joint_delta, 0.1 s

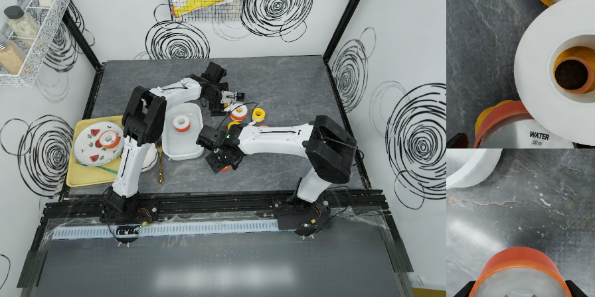R joints 63 92 57 -43 8 32, 163 -30 61, 22 13 -97, 51 -86 0, 71. L joints -36 134 105 -30 11 62, 438 -55 41, 30 -44 -85, -92 10 -38, 89. Camera -191 -21 841, 46 -2 -89, -4 -100 0

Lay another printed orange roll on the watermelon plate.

R500500500500500500459 L513514495536523501501
